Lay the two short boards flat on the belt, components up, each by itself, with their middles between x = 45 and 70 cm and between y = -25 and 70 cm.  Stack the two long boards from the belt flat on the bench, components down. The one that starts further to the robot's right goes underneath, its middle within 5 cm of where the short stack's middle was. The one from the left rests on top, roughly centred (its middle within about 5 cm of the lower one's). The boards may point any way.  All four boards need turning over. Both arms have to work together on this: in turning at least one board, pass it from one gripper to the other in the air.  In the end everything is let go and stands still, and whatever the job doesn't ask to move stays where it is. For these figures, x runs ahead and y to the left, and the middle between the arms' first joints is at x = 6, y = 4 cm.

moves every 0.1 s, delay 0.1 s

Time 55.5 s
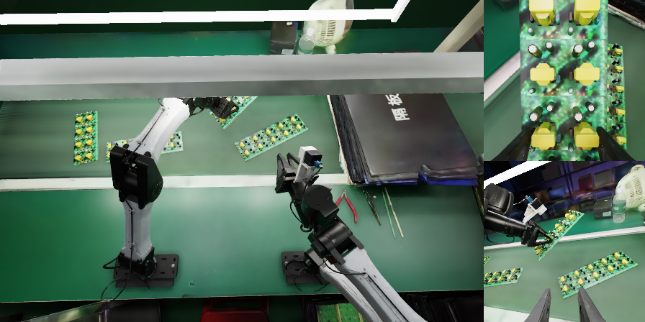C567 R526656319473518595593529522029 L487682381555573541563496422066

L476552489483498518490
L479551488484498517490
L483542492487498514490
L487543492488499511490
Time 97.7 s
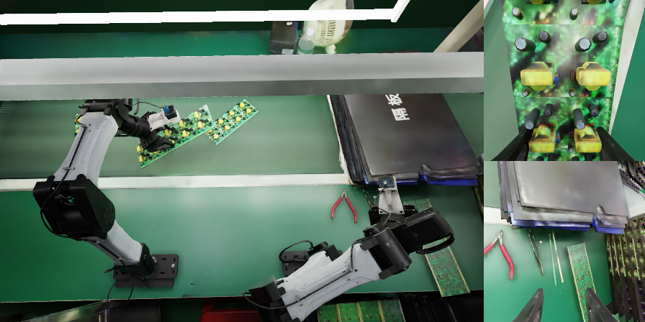C567 R600668285553565555582444489043 L439680345552583521536501407066

R462488520512495515500 L547480506507497481490
R463487519512496515500 L549478507507498480490
R463486521512495516500 L550476508508498479490
R466486519511496514500 L546477508507499480490
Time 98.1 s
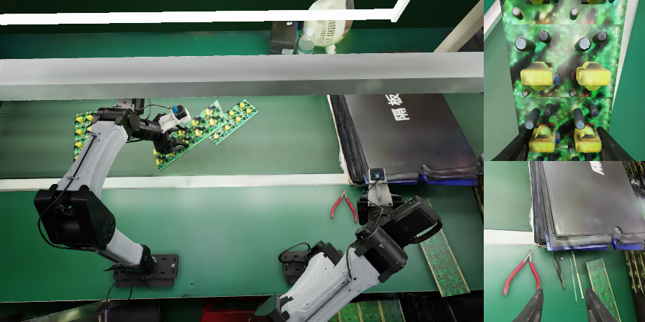C567 R588666294537564567590457491043 L453677344563574524539497408066

R467486519511497515495 L549475507508500480490
R466485520511497515495 L550472509508500479490
R471485518511498513500 L546473508508500480490
R472483520512498512500 L546471508509501480490
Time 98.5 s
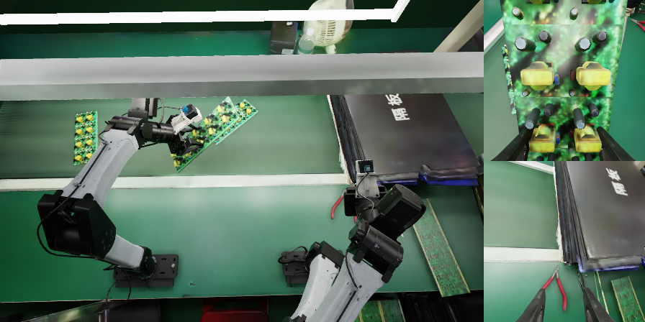C567 R577664301523563574595470496039 L464675343571566526539494408066

R472483522513499512500 L546469509509501480490
R474486521512498511500 L541470509510501481490
R473489521512499512500 L542469508510502481490
R472490521512499513500 L541469508510502481490
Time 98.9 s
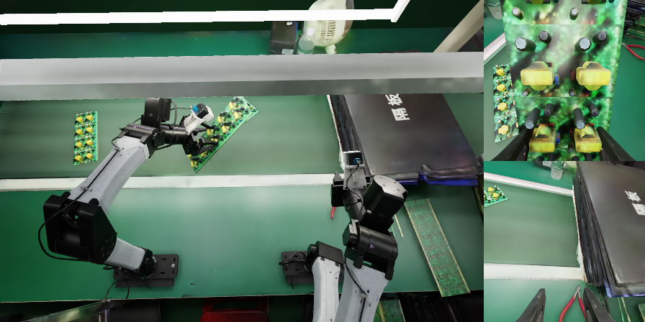C567 R567661308510557581598481501039 L475673342578556527539490408066

R473489520511499512500 L538468508510502482490
R472487520512499513495 L539468507510502482490
R471486520513499514495 L539469507510502482490
R472489518512499512500 L536472506510502483490
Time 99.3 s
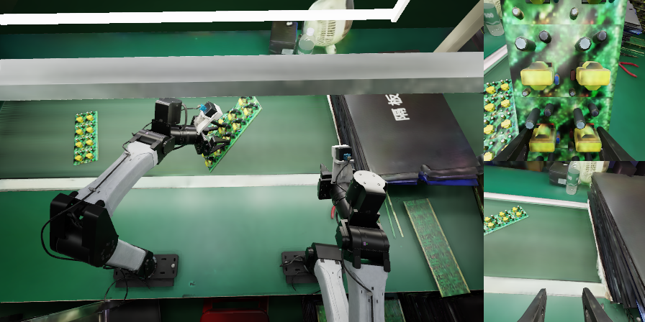C567 R556660313498550586599492507036 L485670342584546528538487408066

R470489516513499513500 L537475505510503483490
R468487515514499514500 L537478506509502482490
R472487513513500513500 L533481506509502484490
R471484510514500515500 L534487506507502484490
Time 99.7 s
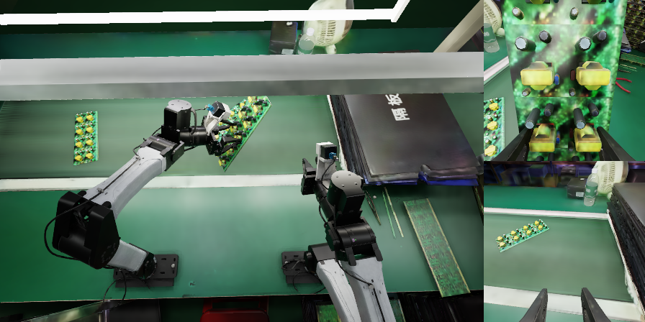C567 R542661318485541590599505515035 L495666341590534528535485407066

R469482508515500516500 L535491505506502484490
R474484506512500514500 L530491505507501485490
R480484504511500513495 L531493501506501485490
R486483504510502512495 L529492500507500486490
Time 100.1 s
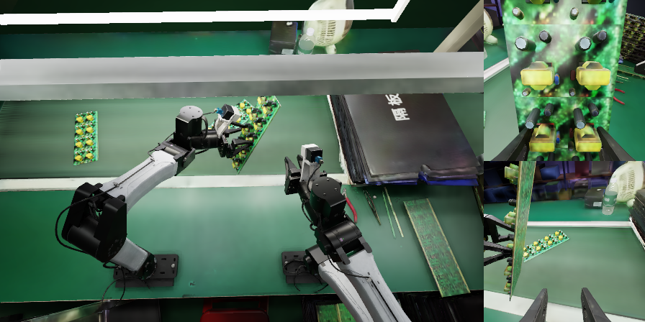C567 R531659319476530592597515521033 L503668340593526526531480407066

R487488502509501511500 L528491500507500486490
R489490501507501509500 L523491501507499488490
R495490501505502507500 L518489501507498490490
R498489501504502505500 L515488501508498491490
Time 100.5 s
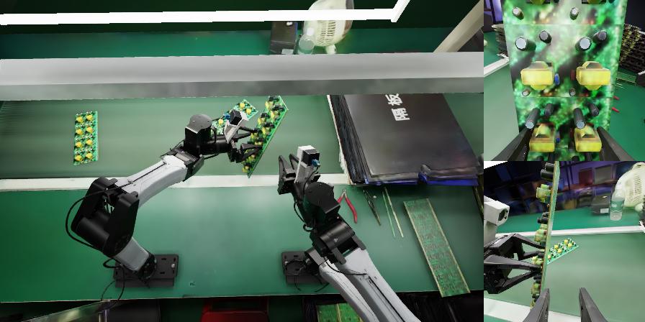C567 R527659319473523593595521522031 L509670338595521524529477407066

R499492501503501504500 L515488500508498491490
R500494501503501503500 L514489500507499492490
R499496501502501502500 L513492500507498493490
R499496500 L512492500506498493490
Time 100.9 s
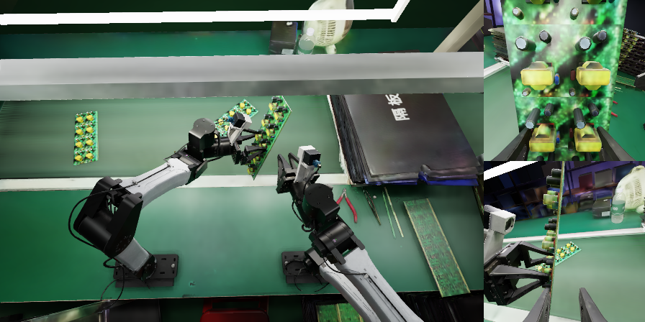C567 R526657319473520594594524522031 L513669336595518524528477407066

R498496500502500502500 L512493500506498493490
R499497500 L512492500506499493490
R500497501 L509491503507499493490
R501497500 L507491504507498494490
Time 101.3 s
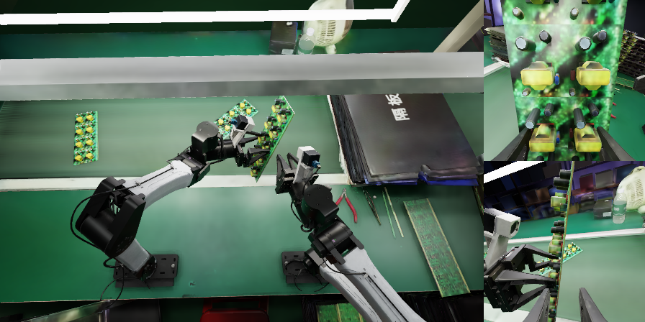C567 R525657319472519594594525523031 L514670334595518524528476407066

R501496501 L505491505507498494490
R501497501 L505491504507498494490
R501497500 L505491503507499494490
R501497500 L506491503507499494490
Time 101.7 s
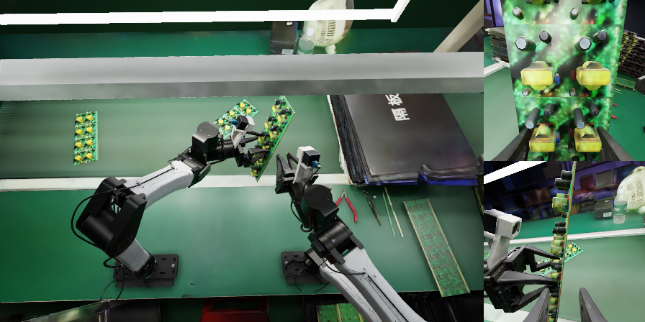C567 R525657319472518594594525523031 L515670335595517525529477407066

R501498500 L505490503506499494490
R501498500 L504487503506499495490
L502485503506499495490
L501485503506500496490
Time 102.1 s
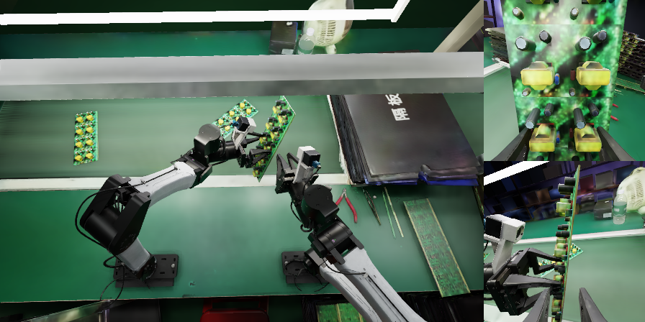C567 R525657319472518594594525523031 L516670335595515526529477407066

L501488502505500497490
L500492501504500498490
L500495501
L500497500
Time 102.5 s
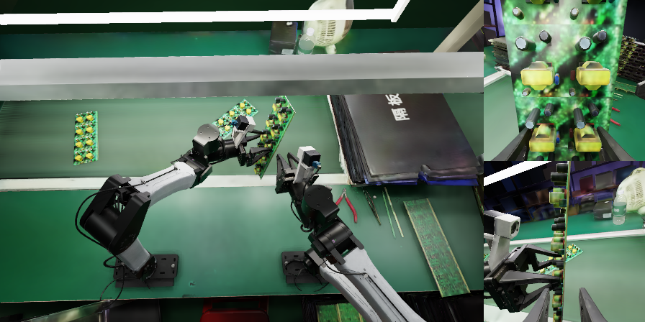C567 R525656319472518594594525523031 L516668335596511527529480406066

hold
hold
hold
R498501509
R496502516
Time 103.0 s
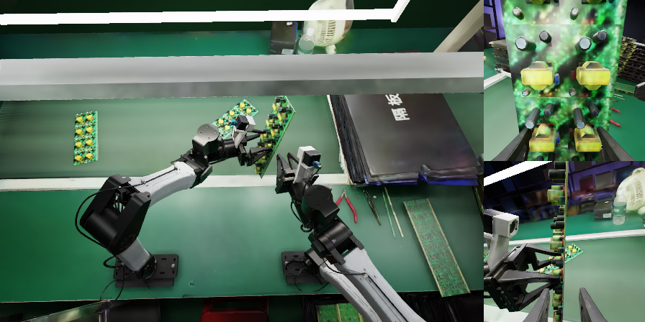C567 R525656319472518594594525523031 L516667335596511527529480406066

R493503520
R492502518
R492497514502497501500
R494493510503497501500
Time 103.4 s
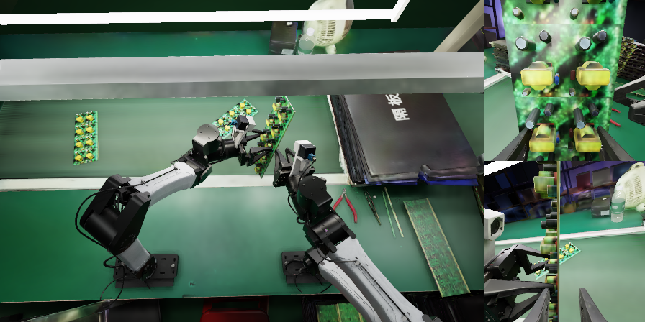C567 R525660325474520594595525520031 L516667335596511527529480406066

R494492509503497501500
R494493509503497501500
R494494510502497500500
R494494510502497500500
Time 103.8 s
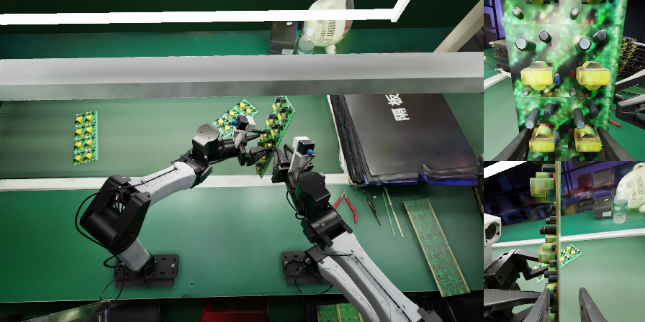C567 R524660328474519594594526521031 L516667335596511527529481406066

R494493508502497500500
R495491505503497500500
R496489503503498500500
R497489502503498500500
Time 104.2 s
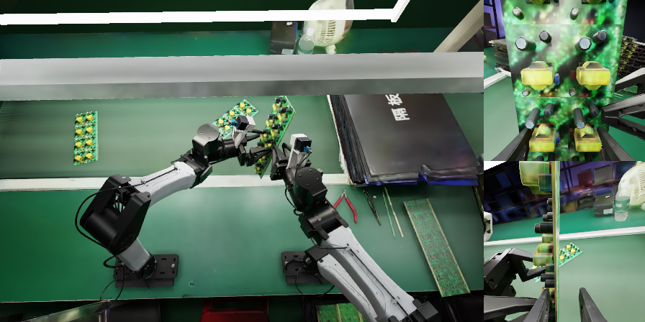C567 R523662329473521594594526521031 L516668335596511527529480406066

R497490502503498500500
R497490502503498500500
R497492501
R498495501
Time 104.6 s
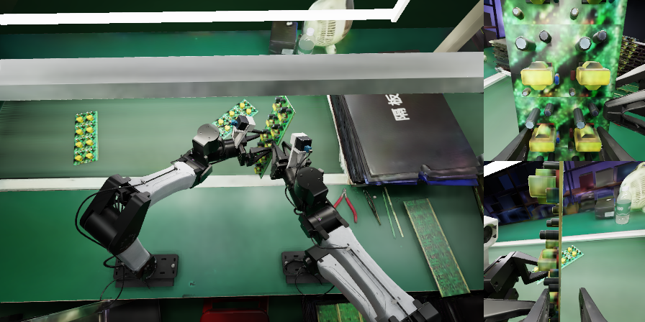C567 R523660330472519594594525523031 L516668335596511527529480406066

hold
hold
hold
hold
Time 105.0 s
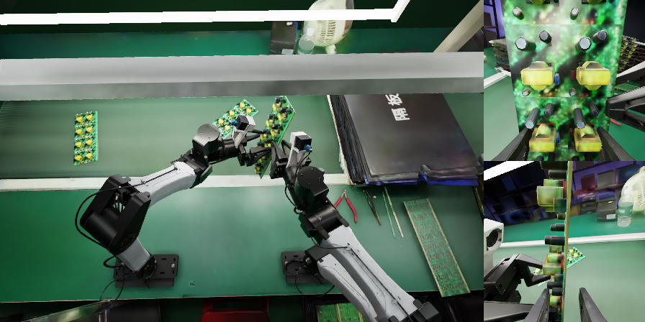C567 R522659330471518594594525524031 L516668335596511527529480406066

R501501500500501500469
R501501500500500500469
R500501500500500500488
R501502500
